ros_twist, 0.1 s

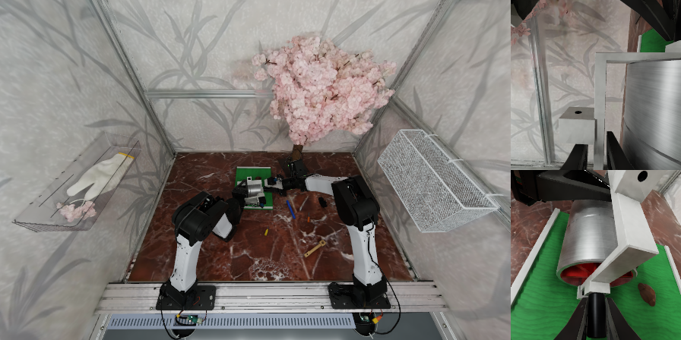R 440 2 55, 10 86 -50, 95 7 32, 15. L 432 107 116, 97 -23 1, 1 -1 -100, 20. Camera -54 58 797, 64 0 -77, -1 -100 0

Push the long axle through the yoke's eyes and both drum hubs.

right_twist: {linear: {x: 0.000, y: 0.000, z: 0.000}, angular: {x: 0.00, y: 0.00, z: 0.00}}
right_gripper: {position: 0.000}
left_twist: {linear: {x: -0.088, y: 0.025, z: 0.029}, angular: {x: 0.02, y: 0.04, z: -0.03}}
left_gripper: {position: 0.021}
